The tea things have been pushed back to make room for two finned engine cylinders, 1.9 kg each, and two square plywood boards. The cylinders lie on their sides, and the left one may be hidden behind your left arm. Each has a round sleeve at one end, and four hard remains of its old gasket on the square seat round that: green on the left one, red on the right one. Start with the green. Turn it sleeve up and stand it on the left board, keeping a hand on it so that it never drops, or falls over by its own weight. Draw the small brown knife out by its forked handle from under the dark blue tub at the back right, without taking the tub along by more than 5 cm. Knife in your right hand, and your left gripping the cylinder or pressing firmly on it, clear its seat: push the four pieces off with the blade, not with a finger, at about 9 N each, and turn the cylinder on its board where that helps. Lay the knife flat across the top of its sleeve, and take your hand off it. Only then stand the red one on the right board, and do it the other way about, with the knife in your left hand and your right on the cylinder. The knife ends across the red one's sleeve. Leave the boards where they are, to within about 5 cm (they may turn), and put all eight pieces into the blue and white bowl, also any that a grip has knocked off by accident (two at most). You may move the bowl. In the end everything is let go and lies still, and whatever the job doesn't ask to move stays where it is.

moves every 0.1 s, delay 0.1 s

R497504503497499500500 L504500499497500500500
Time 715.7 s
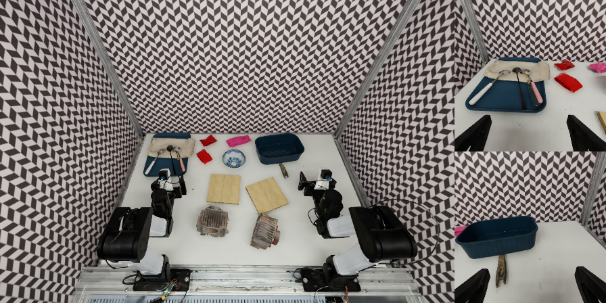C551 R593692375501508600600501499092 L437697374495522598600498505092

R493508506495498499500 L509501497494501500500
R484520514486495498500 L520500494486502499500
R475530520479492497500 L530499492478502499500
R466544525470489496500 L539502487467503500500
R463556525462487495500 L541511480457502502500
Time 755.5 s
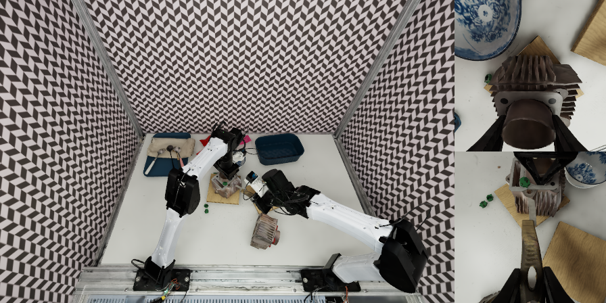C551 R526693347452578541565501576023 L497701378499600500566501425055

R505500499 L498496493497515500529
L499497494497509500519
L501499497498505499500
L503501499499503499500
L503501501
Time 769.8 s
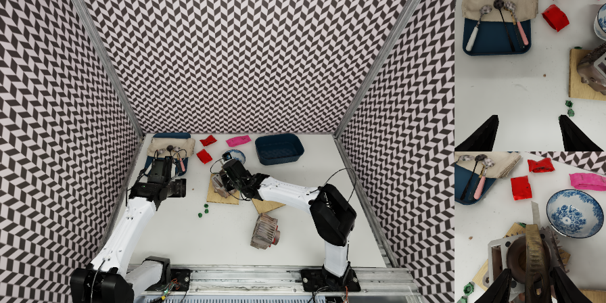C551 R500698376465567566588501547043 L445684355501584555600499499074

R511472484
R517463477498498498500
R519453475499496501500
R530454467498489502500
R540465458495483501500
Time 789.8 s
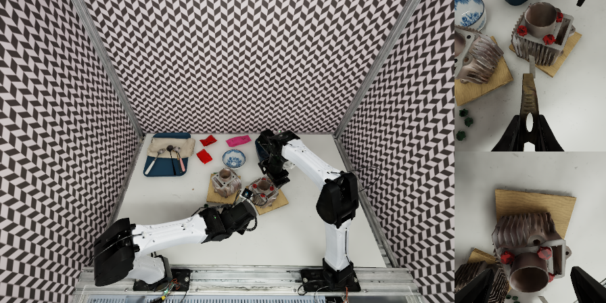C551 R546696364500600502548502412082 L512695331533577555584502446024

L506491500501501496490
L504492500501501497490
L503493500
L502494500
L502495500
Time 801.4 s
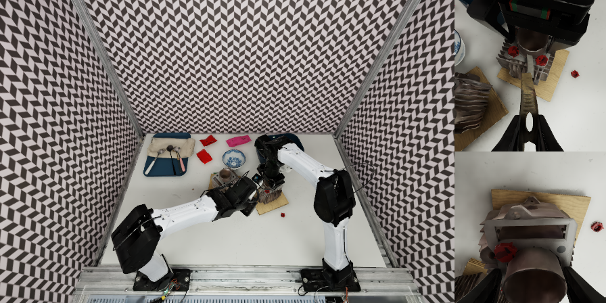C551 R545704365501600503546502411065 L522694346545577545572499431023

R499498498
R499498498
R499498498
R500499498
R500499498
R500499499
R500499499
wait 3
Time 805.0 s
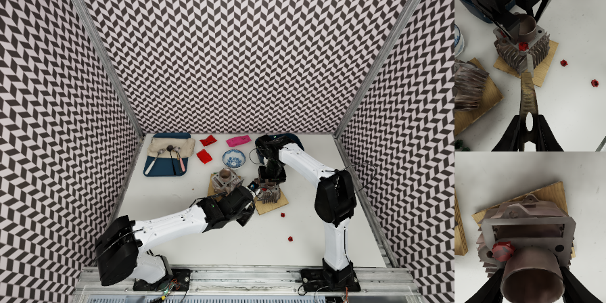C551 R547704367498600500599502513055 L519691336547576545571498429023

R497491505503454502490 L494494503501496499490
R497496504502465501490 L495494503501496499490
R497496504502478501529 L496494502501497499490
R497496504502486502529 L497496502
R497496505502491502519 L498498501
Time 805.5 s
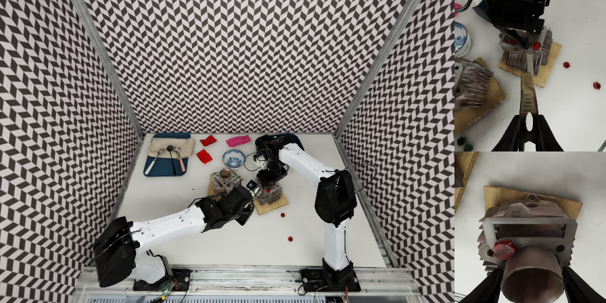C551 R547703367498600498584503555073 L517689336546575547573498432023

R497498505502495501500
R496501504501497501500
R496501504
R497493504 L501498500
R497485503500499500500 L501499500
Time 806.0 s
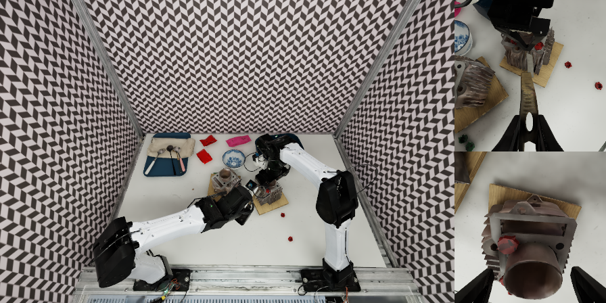C551 R547702368497600500580502559082 L517689337545575548574499432023

R498483501499510500500
R500487497497521499500
R503498494495540498500
R503504494495555498500
R502508496495566499500
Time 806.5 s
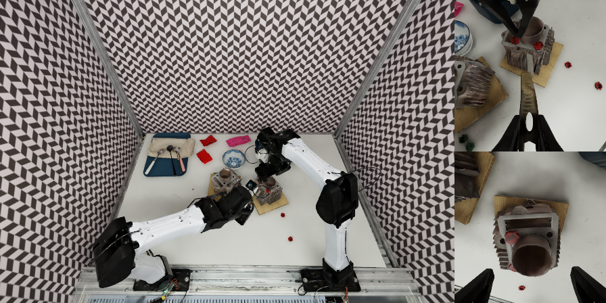C551 R546694369496600503590503543082 L517689337545575548574499432023

R501509498496572499500
R499510499497575500500
R499511500497577500500
R499513500497576500500
R499514500497575500500
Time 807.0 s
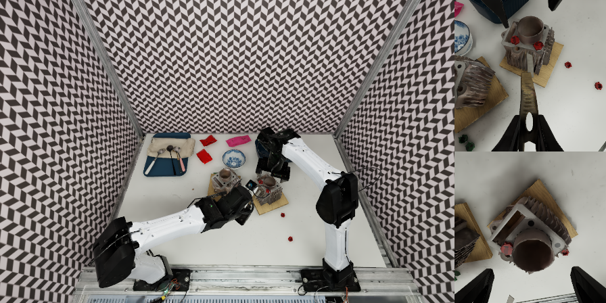C551 R546693366497600504593504463082 L517689337545575548574499432023

R499515500497561500500
R499515500497549499500
R499515500497532499500
R499514500497520499500
R500514501497511499500
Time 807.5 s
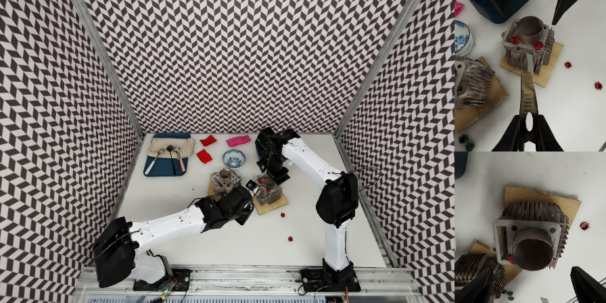C551 R545693365499600505555504416082 L517689337545575548574499432023

R500514501497507498500
R500514501498505498500
R499514501498504498500
R500514501498503498500
R501512500498502498500
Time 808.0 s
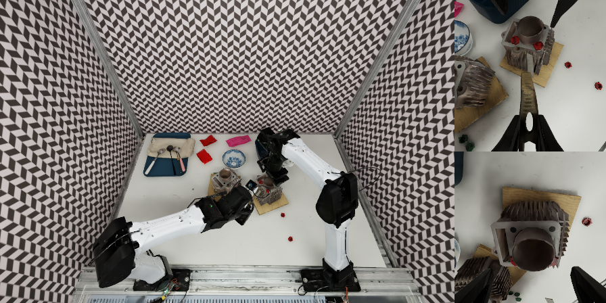C551 R545694365499600504549504413082 L517689337545575548574499432023

R502508500
R501503500
hold
hold
hold
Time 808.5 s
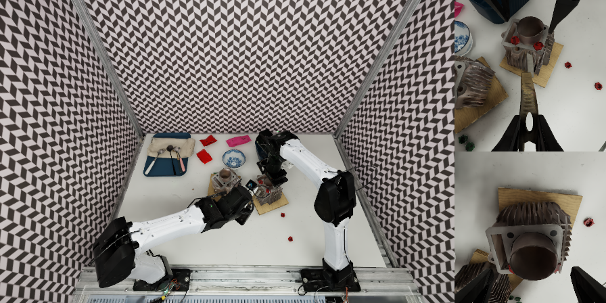C551 R545697365500600503547502412082 L517689337545575548574499432023

hold
R502502500500496500500 L506502506499499501490
R502504500500493500500 L512504512498498502490
R502509501500493500500 L519508520497496502490
R500513501501494500500 L521513524496494503490
R500513502501496500483 L514518518496495503490
R499512503502497501483 L508518511497496502490
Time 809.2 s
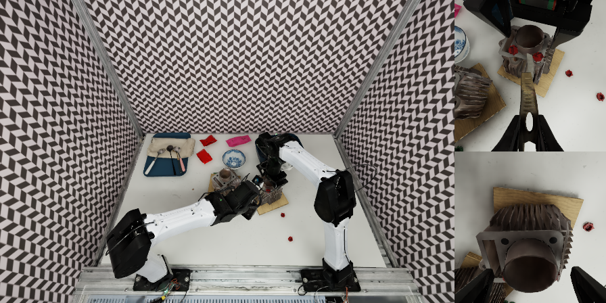C551 R546701364501600501551500414079 L523691342543577547575498434023

R498505505502497501490 L502513505498497502490
R498502504502498501500 L501508504
R498498503502498501500 L500506504
R499498503 L500506504
R500498502 L500506504
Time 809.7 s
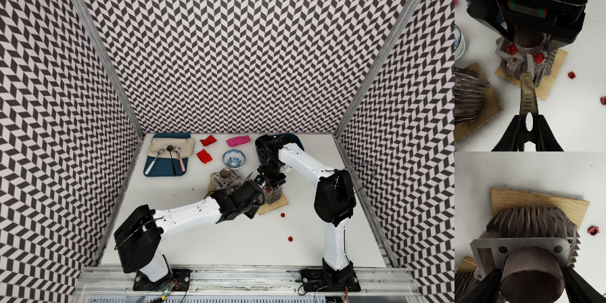C551 R545704365501600502551501414065 L524693343542578547576498435023

R500498501 L500504504
R500498501 L499501503
hold
hold
hold
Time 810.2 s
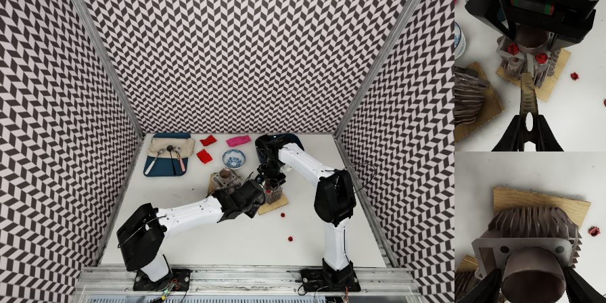C551 R545704365500600502552501415065 L524695344540578547577499436023

hold
hold
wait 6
R500499500500500500477 L500507499
R500498500500500500477 L499514499499500501490
R500498500500500500488 L501517496497501502490
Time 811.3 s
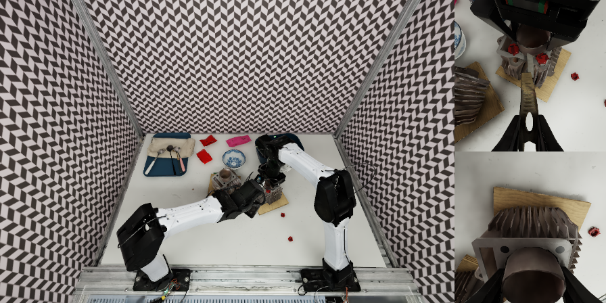C551 R545704365500600502553501415055 L524695344540578547577499437023

R500498500500500500488 L501520492496502502490
R500499500500500500488 L509517486495506500490
L516512480495509498490
L528507469493515494490
L540503458491522490490
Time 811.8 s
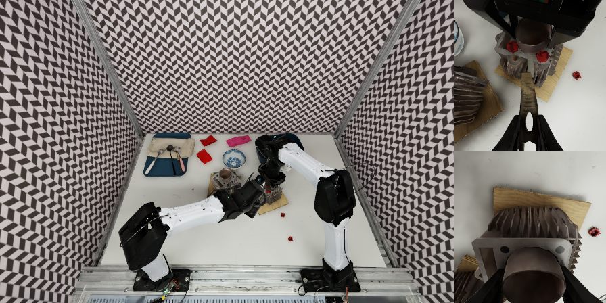C551 R545704365500600502553501415055 L525696344539579547577499437023

L553496444489531485490
L566490429487539480490
L566488428487540480490
L544489448491530485490
R498492502502496501490 L519489473496516492490
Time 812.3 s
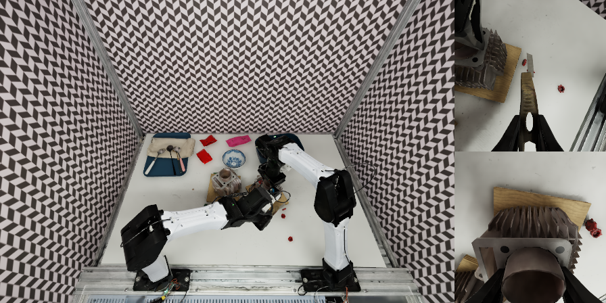C551 R545704365500600502553501415055 L539694328561576524555481419023

R498485504505492502490 L506487486499508496490
R497482505506479503490 L490481495502501500490
R497478506507465503490 L476474501504496502490
R497478506507451502490 L461478512506490506490
R496479505506443502490 L452487524508484509490
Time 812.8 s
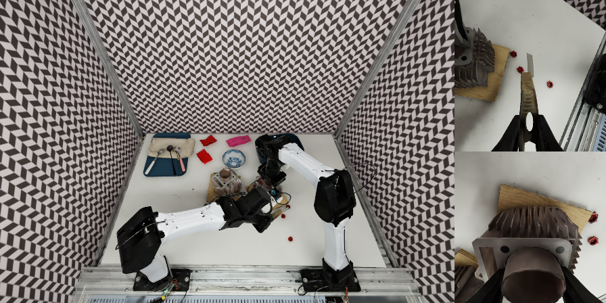C551 R546704365500600502567502426055 L537689325563575521552480417023

R496479505506438502490 L447502531508481512490
R496479505506435502490 L446512531507481514490
R496479504506434502490 L455516521505485512490
R496479504506433502490 L464514513504489510490
R496481502504435502490 L478510504502494506490
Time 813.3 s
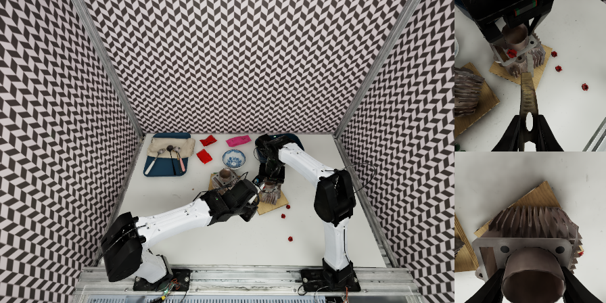C551 R547704368499600502599502488055 L521687337548578541571494429023

R497484501503436502490 L487506500501497504490
R498490499501449501490 L491505498
R499496497499461501490 L493505497
R499495497500475501529 L494505496
R499495497500484501529 L494505496
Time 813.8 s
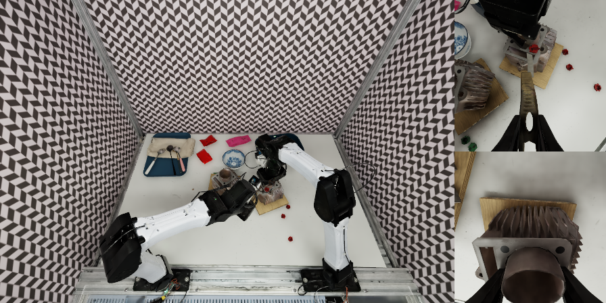C551 R547704369498600500588502547059 L519688339543578545573498432023

R498495497500491502519 L495505496
R498496498500495502500 L496503497
R498496498500497502500 L499502498
R498496498 L500500499
R498488497
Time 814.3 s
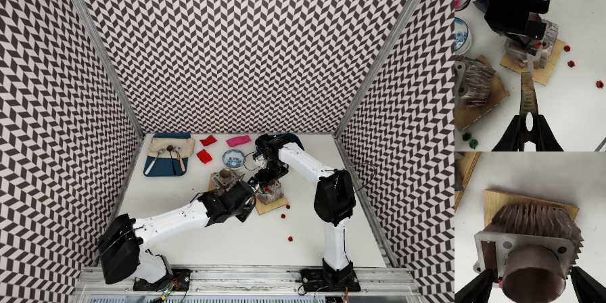C551 R547703369498600500583502556082 L517689338542579544573499432023

R498481497
R499479497499510501500
R500481497498520501500
R501489495497539500500
R501497494497554500500
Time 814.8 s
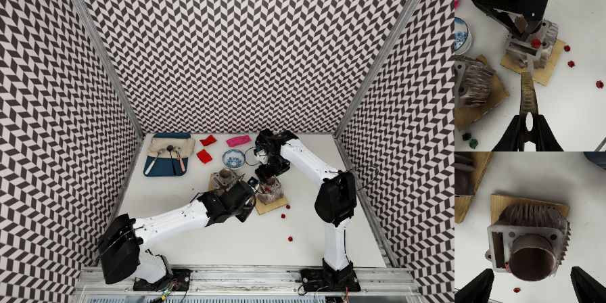C551 R546696370497600502587501549082 L517689338542579544574499432023

R501503494497565500500
R500504496497571501500
R499506497498574501500
R499507498498575501500
R498508498498574501500
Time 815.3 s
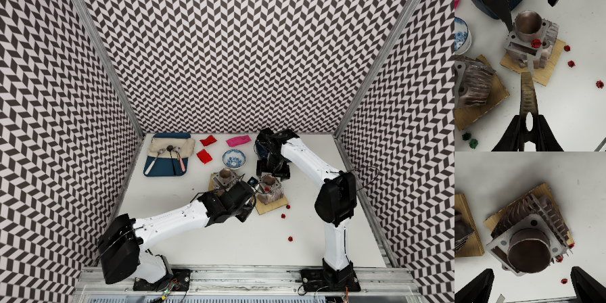C551 R547695367498600503597502477082 L517689338542579544574499432023

R499509498498573501500
R498509498498560501500
R499510499498548501500
R499510499498531500500
R499510499498519500500
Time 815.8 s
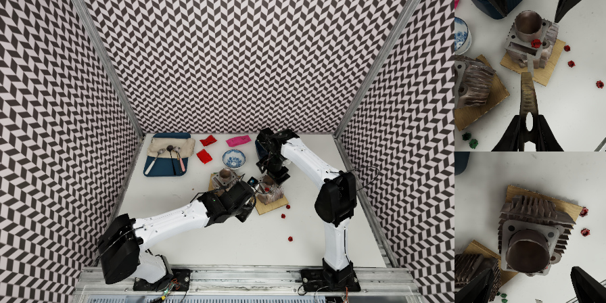C551 R546695366500600504559503420082 L517689338542579544574499432023

R499510498498511500500
R499510499498507500500
R499509499498505500500
R499509499498504500500
R499508499498503500500
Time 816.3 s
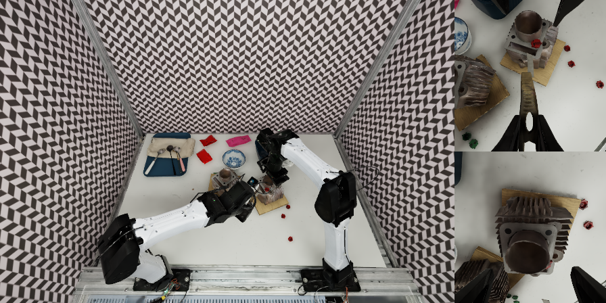C551 R545695365500600504550503414082 L517689338542579544574499432023

R499507499
R499506500
R500505500
R500505500
R500504500
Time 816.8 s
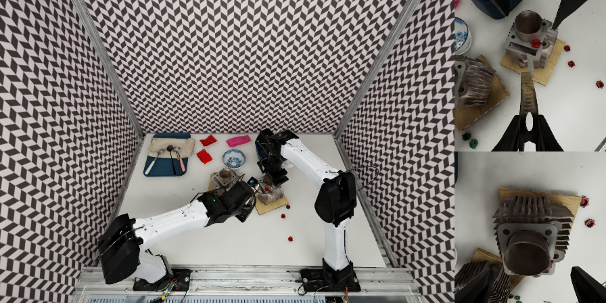C551 R545696365500600503548503412082 L517689338542579544574499432023

R500504499
R500504500
R501502500
hold
hold
hold
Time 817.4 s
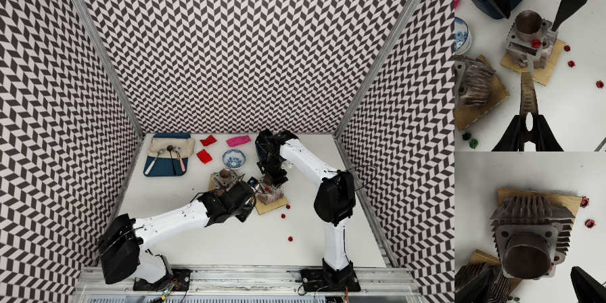C551 R545697365500600502548502412082 L517689338542579544574499432023

hold
R500502503500501500500 L502502505
R500504507 L505503510
R499510507 L510505518500501499490
R499514507 L514508526
R500513506502502501482 L518507528501503498490
R501513504502502501482 L520504525502504497490
R501508504502501501491 L518503518503504497490
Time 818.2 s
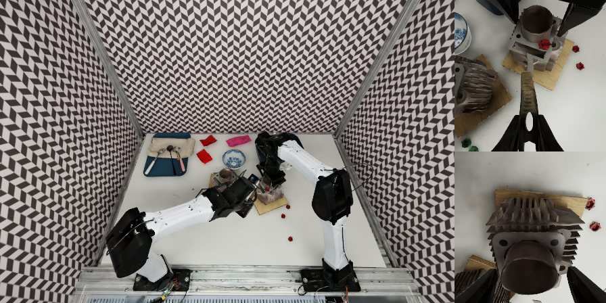C551 R545702366501600501548500412070 L518693344540581543575499434023

R500502505 L516503513503503497490
R500498505503501501500 L513501509503503497490
R501498504 L511500508502502497490
R501498503 L509500507502502498490
R502497502 L507501506
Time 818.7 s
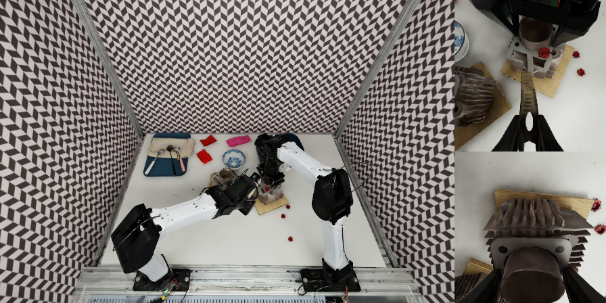C551 R545704366501600502548501412065 L520694346542579544574499432023

R502497502 L507502505
R502497501 L506502505
R502497501 L505501504
R501497500 L504499504
R501497500 L503497503
